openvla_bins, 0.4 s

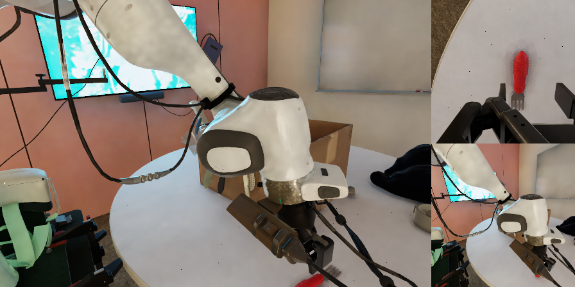R 173 233 468, 25 89 38, -47 -24 85, 60. Camera 460, -5 -96 -29

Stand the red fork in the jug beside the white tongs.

133 146 135 128 128 128 174
